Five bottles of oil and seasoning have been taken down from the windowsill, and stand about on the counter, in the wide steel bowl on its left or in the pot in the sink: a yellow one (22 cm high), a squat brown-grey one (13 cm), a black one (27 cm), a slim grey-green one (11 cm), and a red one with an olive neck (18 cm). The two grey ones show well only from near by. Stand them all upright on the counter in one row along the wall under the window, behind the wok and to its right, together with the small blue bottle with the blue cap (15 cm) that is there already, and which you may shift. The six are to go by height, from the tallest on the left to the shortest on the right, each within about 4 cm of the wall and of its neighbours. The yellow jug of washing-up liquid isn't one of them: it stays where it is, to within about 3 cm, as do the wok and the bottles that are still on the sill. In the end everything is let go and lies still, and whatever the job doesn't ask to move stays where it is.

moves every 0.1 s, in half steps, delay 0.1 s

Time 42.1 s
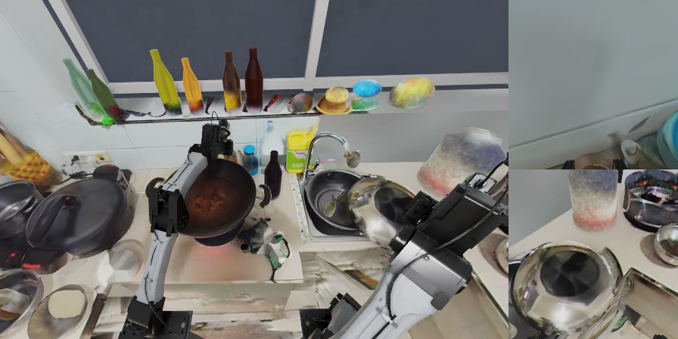C546 R599603315569544558564500424069 L461659443524552582596498473025

L504498500
L505498498504498502490
L505496498
L505500498501500503490
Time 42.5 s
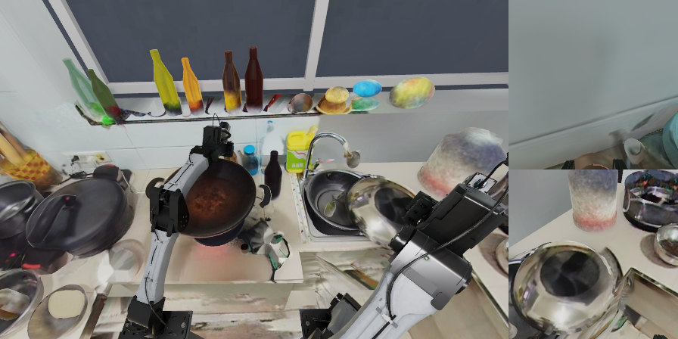C546 R599603315569544558564500424069 L461661444524552582596498473025

L505500498
L505498498
L505498498
L505498498
L505498498
L505498498
L504498500
L504498500
hold
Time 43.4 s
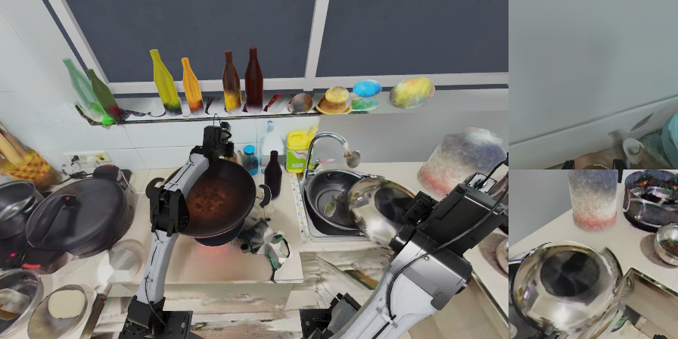C546 R599603315569544558564500424069 L462661444524552582596499473025

hold
hold
hold
L500498500502500501528
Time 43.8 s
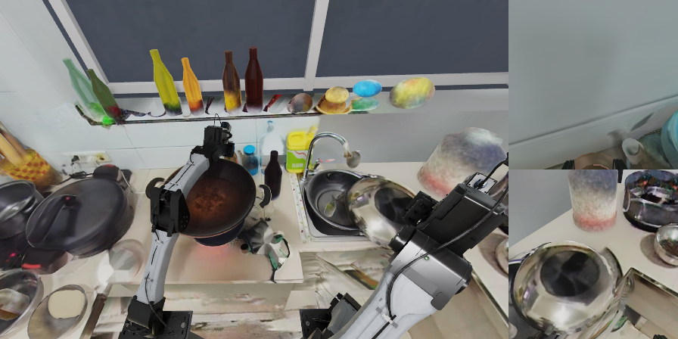C546 R599603315569544558564500423069 L462661444523552582596500473025

L500498500500500500528
L500498500500498500517
hold
hold
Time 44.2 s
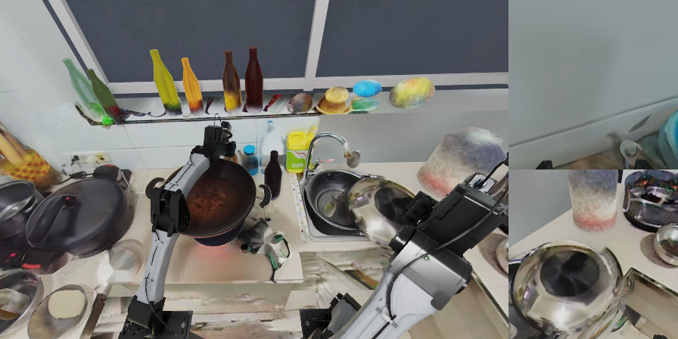C546 R599603315569544558564500423069 L462660444523551582596500473052

L497504501
L497480496503500499500
L497454494508500498500
L505434471509504496500
L513414448509508496500
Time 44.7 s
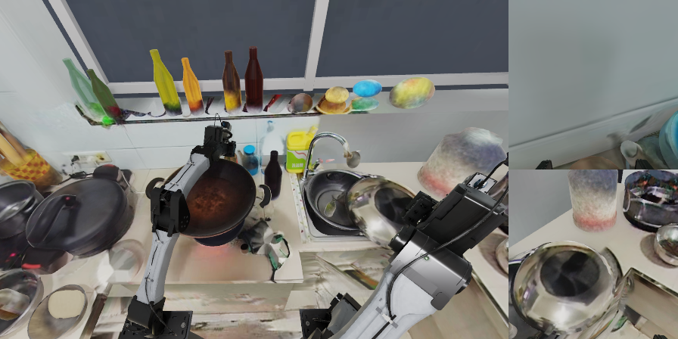C546 R599603315569544558564500423069 L462660444523551583596500473052

L529404427509512496521
L542392420515514494521
L546404420513516493509
L547430419510516494500
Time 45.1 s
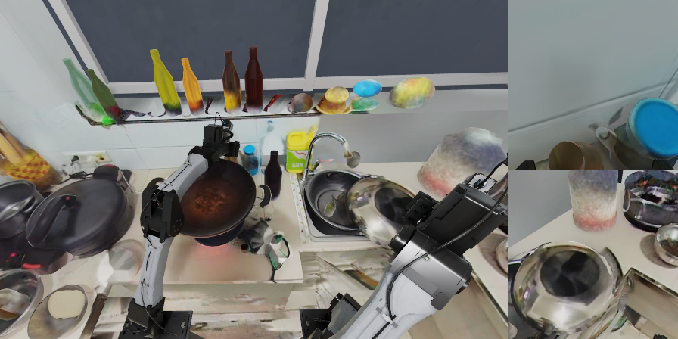C546 R599603315569544558564500423069 L466653437526549583595500470072

L546448420507516495500
L546458420506516497500
L550458418507518495500
L551454416510518494500
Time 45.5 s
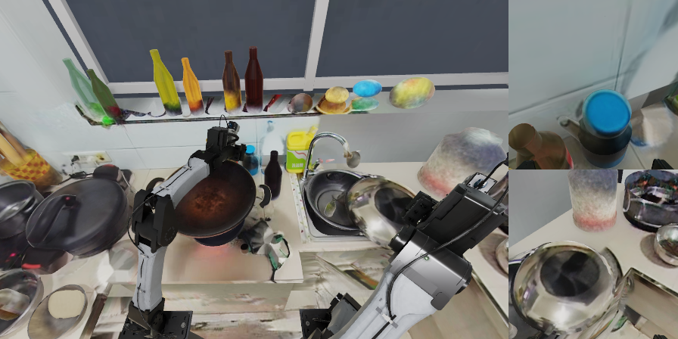C546 R599603315569544558564500423069 L475647425533545583593500463072

L548454417510518494500
L548456417510518494500
L547460414508518493500
L545466418508518493500
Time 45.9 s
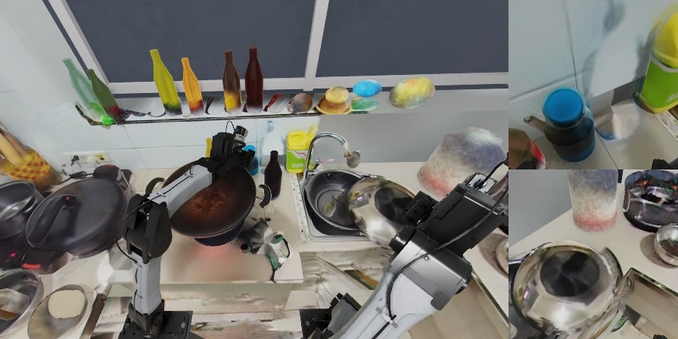C546 R599603315569544558564500423069 L485644414541541581589500455072

L546468416508518493500
L542468418508518493500
L538470423507516495500
L525472438507512495500
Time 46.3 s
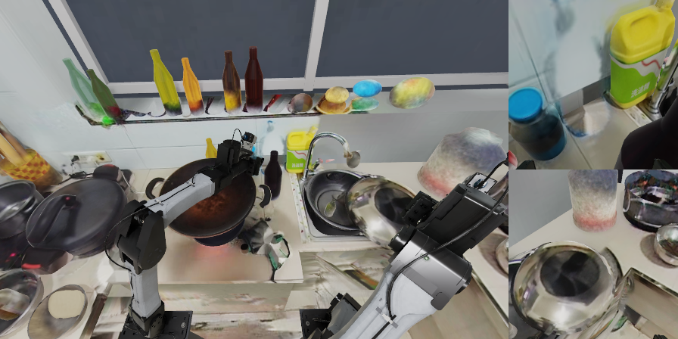C546 R599603315569544558564500423069 L494642403549538579585500447072

L518474446507510495500
L513476452505508496500
L511478456505508496500
L507476458505506496500
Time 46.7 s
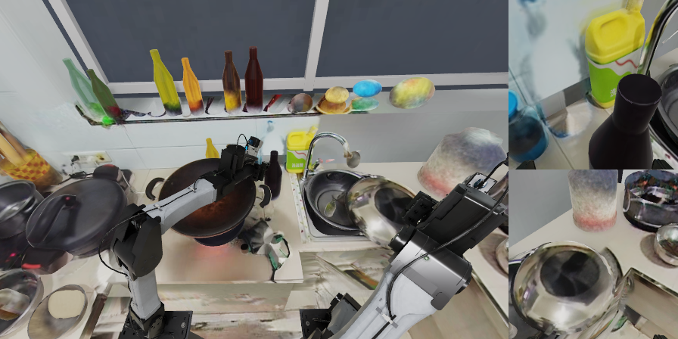C546 R599603315569544558564500423069 L499641396553535577582500443072

L502476462505506496500
L500476466505504496500
L499476468505504496500
L499478468505504496500
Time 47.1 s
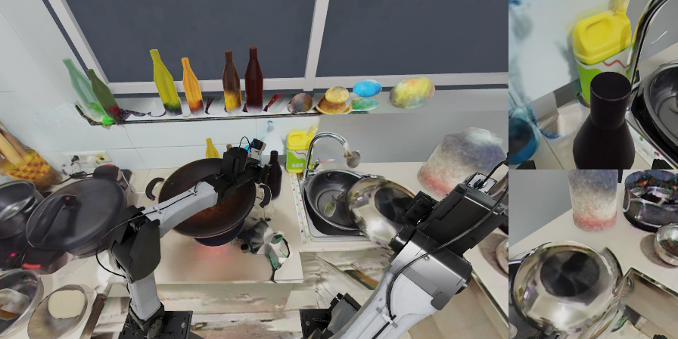C546 R599603315569544558564500423069 L502640393556534576581500441072

L499478468505504496500
L494478474
L491478479
L487478482
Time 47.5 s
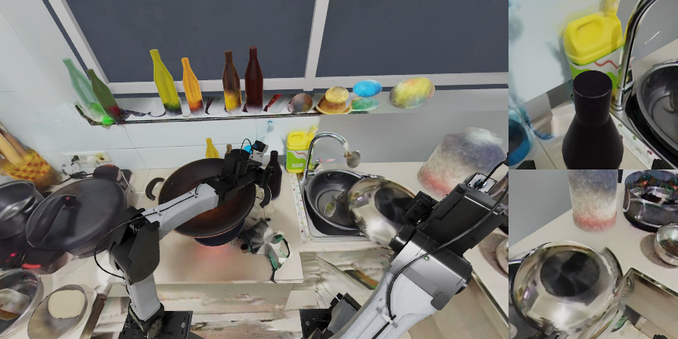C546 R599603315569544558564500423069 L503640391557534575579500439072

L487478482
L487478482
L489478483
L491480488
L495490493
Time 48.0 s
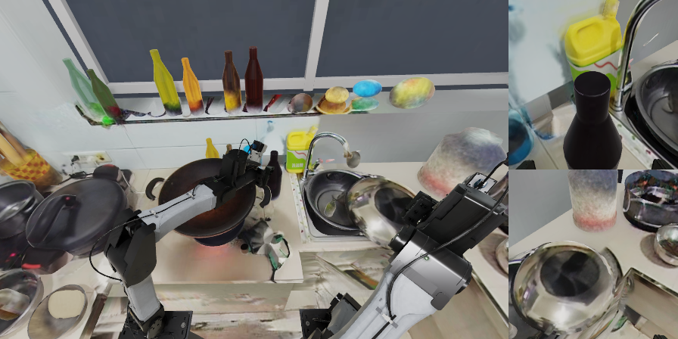C546 R599603315569544558564500423069 L502638389558532575579500439072

L497502496
L501508498
L500504500
hold
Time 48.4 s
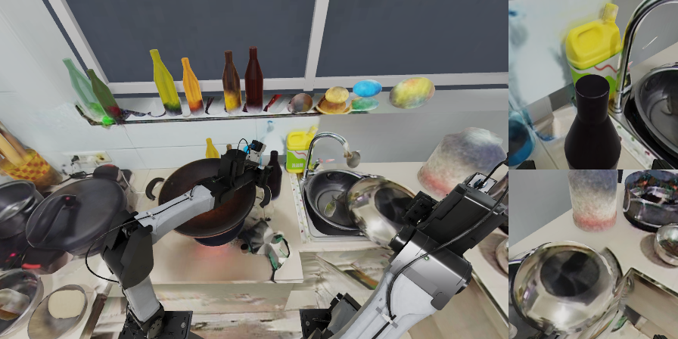C546 R599603315569544558564500423069 L502637389558531575579500439072

hold
L514508519
L528512536
L541516554
L544522561
L540524556
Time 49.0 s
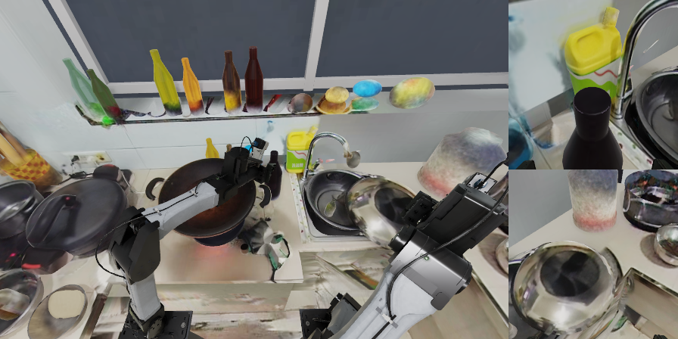C546 R599603315569544558564500423069 L505638393558531576579500439072

L533520548
L525512537
L521512532
L519512531
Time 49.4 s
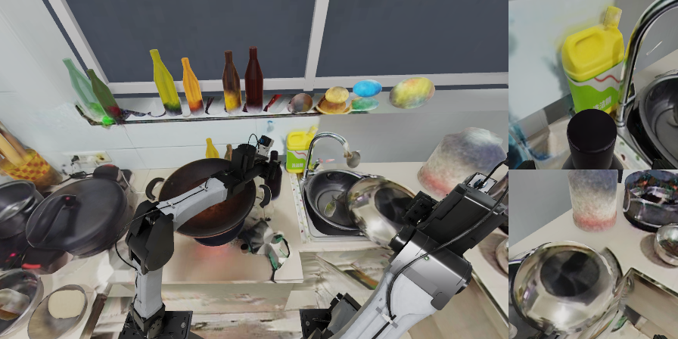C546 R599603315569544558564500423069 L509640398558531576579500439072

L519516531
L518520530
L517520527
L517520527
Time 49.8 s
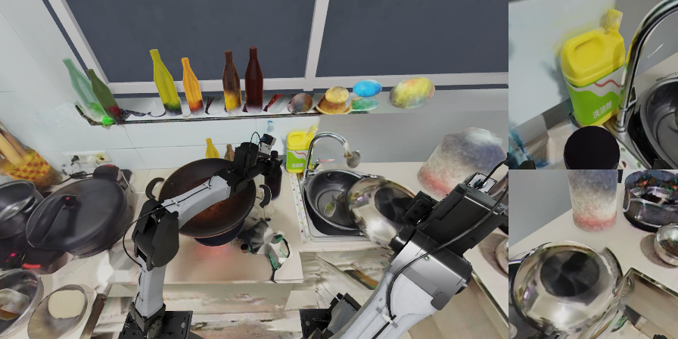C546 R599603315569544558564500423069 L511640401558530576579500439072

L517518527
L513516523
L510516519
L507514516
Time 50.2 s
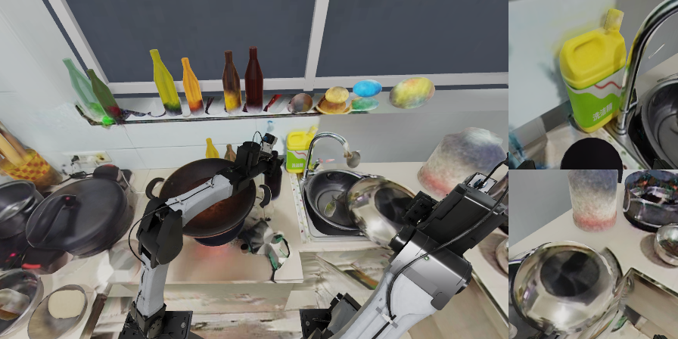C546 R599603315569544558564500423069 L512641403558530576579500439072

L507514516
L507514516
L507514516
L504514514
L502510508
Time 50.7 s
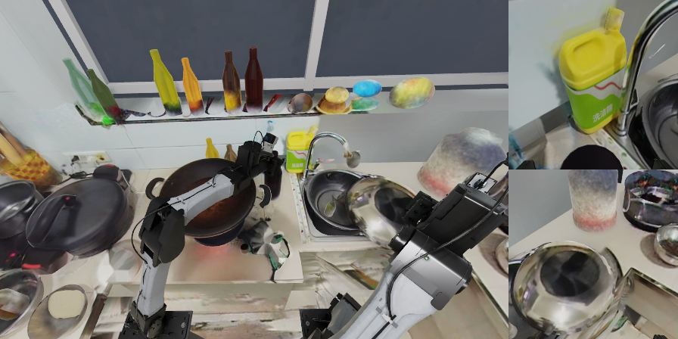C546 R599603315569544558564500423069 L513641403558531576579500439072

L499502506
L498496504
L499496502
hold
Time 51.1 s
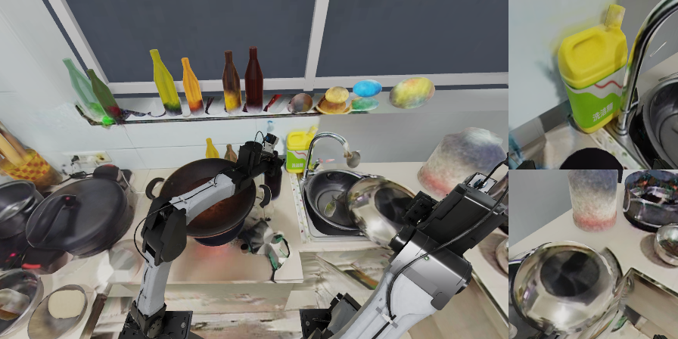C546 R599603315569544558564500423069 L514642404558531575579500439072

hold
hold
L500502500500500500460
L500502500500500500460
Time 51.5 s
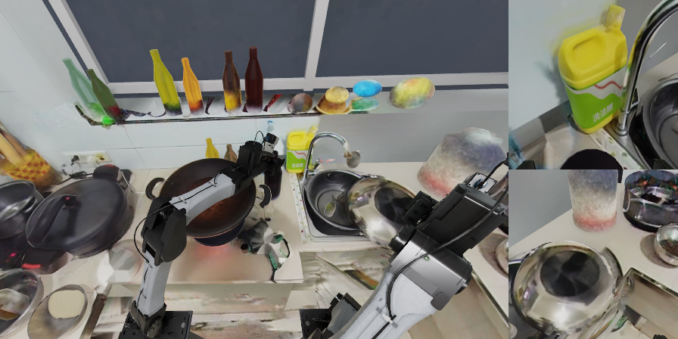C546 R599603315569544558564500423069 L514642404558531575579500439061

L500502500500500500467
L500502500500500500484
L500502500500500500487
L500502500500500500488
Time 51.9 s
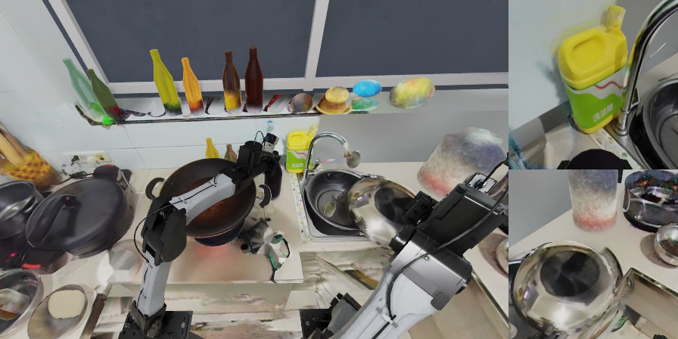C546 R599603315569544558564500423069 L514642404558531575579500439029

L500502500500500500488
L497484496503500499490
L495466493504500497490
L483432498506498497490
L471400502509494496490
L452362512516490493490
L455364516519492490490
L436326524527488485490
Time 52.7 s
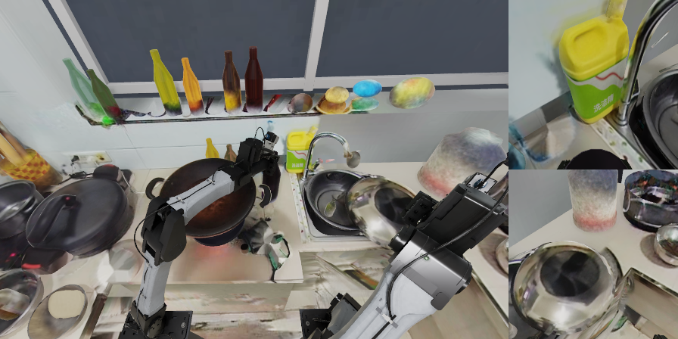C546 R599603315569544558564500423069 L512641404556538574580500440029

L448334520529490484490
L463346509529494484490
L450332509531492485490
L457340504528494486490
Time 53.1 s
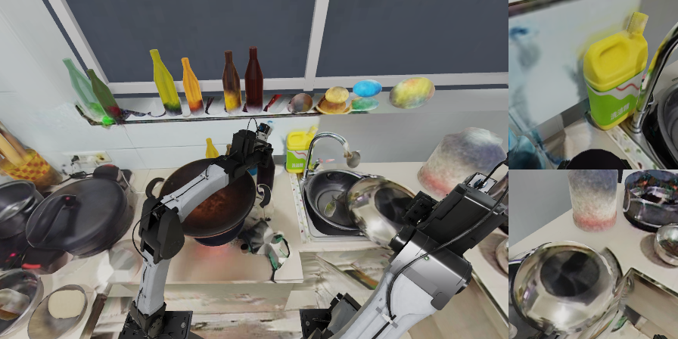C546 R599603315569544558564500423069 L506635408553537577582500443029

L460344503529494484490
L469360499528496486490
L449340502528494486490
L452342501528494486490
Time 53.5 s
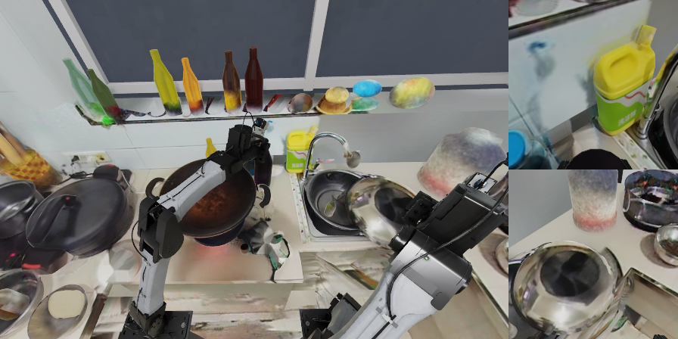C546 R599603315569544558564500423069 L503631410551536578583501445029

L458344502532494483490
L439328508534492484490
L448344499530494487490
L456348497530494487490
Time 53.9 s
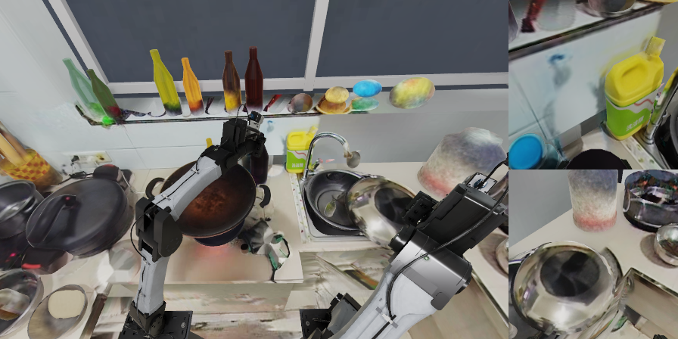C546 R599603315569544558564500423069 L499626412550534580585501447029

L439336503535492487490
L450352495529494489490
L423332503534490489490
L435354498531490490490
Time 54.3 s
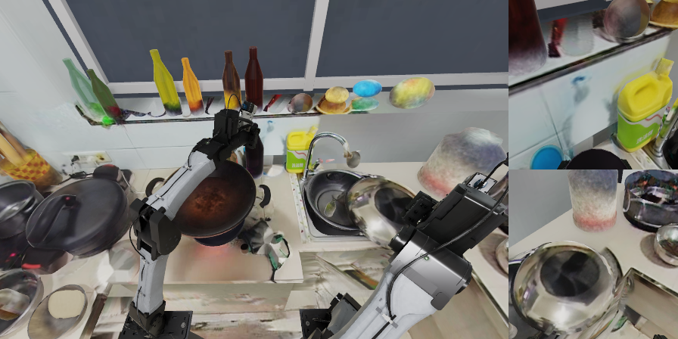C546 R599603315569544558564500423069 L493615414548529583587502450029

L417346505534488491490
L437366498529492493490
L415350492532488495490
L433364486531492494490
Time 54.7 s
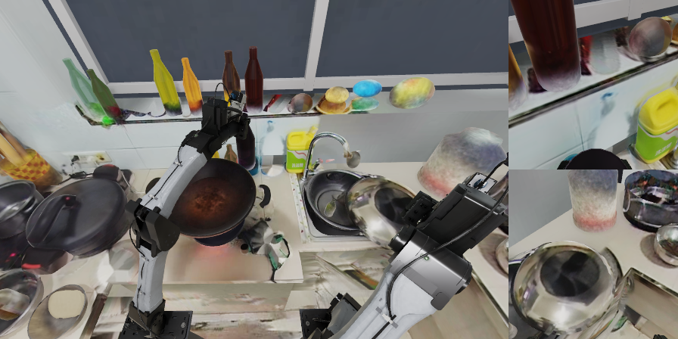C546 R599603315569544558564500423069 L485608418543526586589503454029

L412352486532488495490
L430366482530492496490
L422366476530492496490
L415372472528490499490
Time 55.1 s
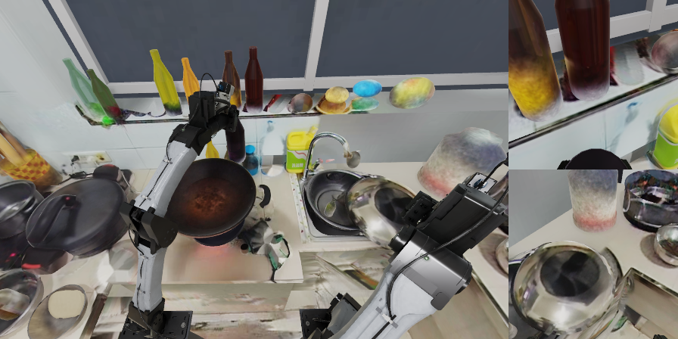C546 R599603315569544558564500423069 L474599420538522590591506460029

L407376465522490501490
L426374464528492499490
L446380466529494498490
L436396463524494502490
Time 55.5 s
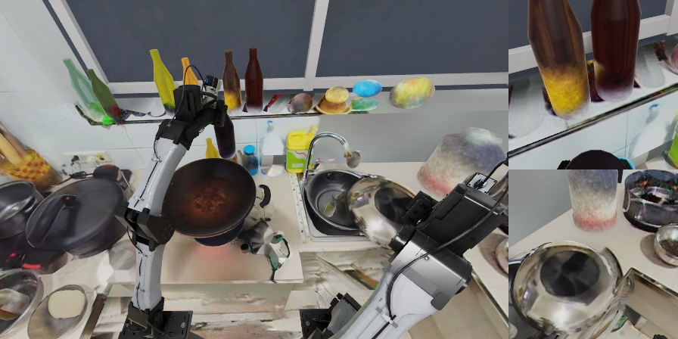C546 R599603315569544558564500423069 L464596420534523591593508464029

L417392457521490503490
L393386457522488505490
L410386455525488505490
L437392461527492501490
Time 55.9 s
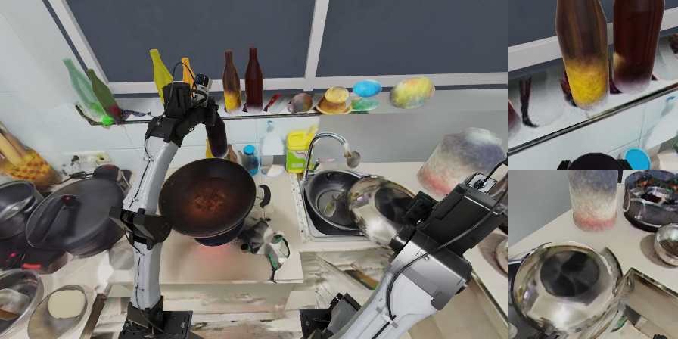C546 R599603315569544558564500423069 L455595420530526592594510467029

L444414469523494504490
L429422475520492504490
L413432480519490506490
L421426477519490506490
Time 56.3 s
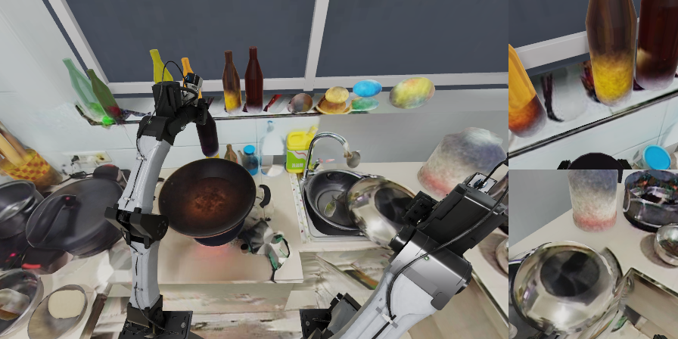C546 R599603315569544558564500423069 L447595422526527593595511470029

L430442482518490505490
L440442488519490503490
L443460496517490502490
L451448485517492502490
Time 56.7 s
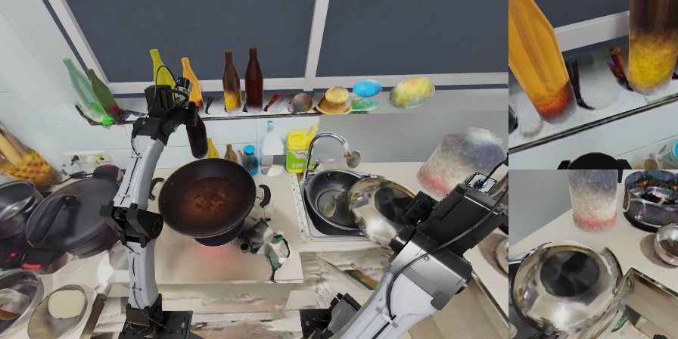C546 R599603315569544558564500423069 L436601427519530593596513476029

L450456486516492500490
L452456487517490498490
L452464492515490497490
L460442478518490496490
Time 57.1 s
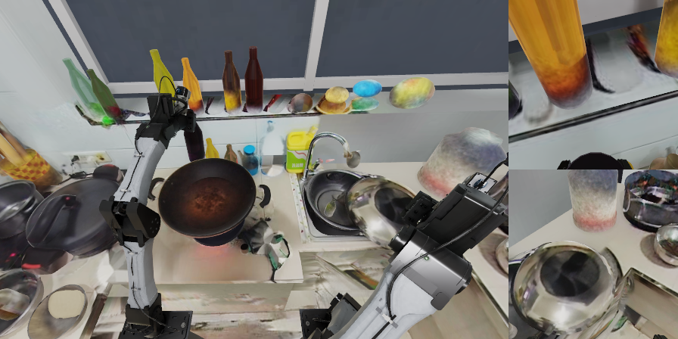C546 R599603315569544558564500423069 L430613432515535592597512480029

L460436481521490495490
L462444486522488494490
L458454489520486493490
L462436482519488494490
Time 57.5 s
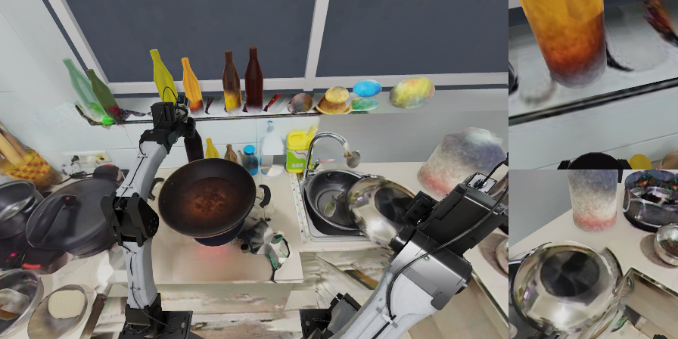C546 R599603315569544558564500423069 L427623435513538592598510482029

L462438486521486495490
L463444493524486493490
L462470499520484493490
L465462492516486493490
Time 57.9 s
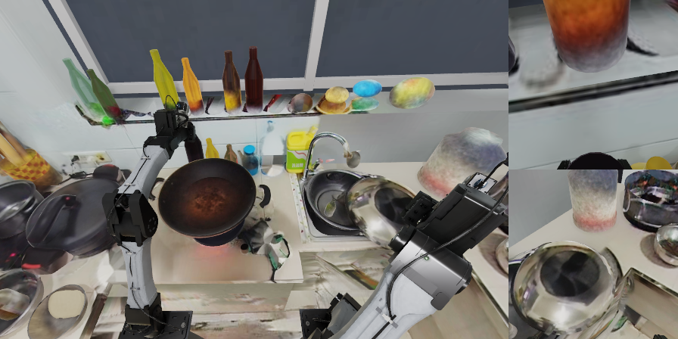C546 R599603315569544558564500423069 L424631438510538592599507487029

L469464499518486492490
L471466507521486491490
L475484509516486491490
L476484503513488493490
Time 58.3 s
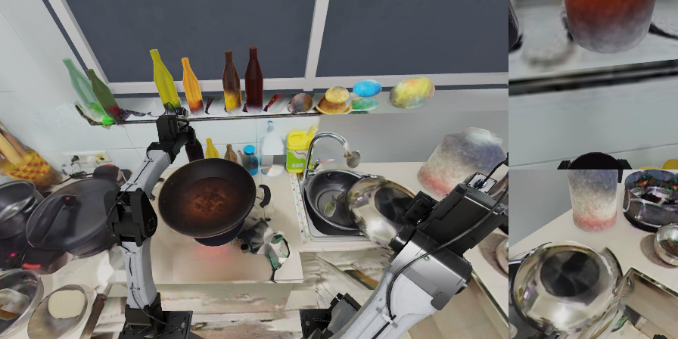C546 R599603315569544558564500423069 L422636440507536593600504491029

L477488504512490495490
L480482503514492496490
L480472503516492495490
L481474501514492496490
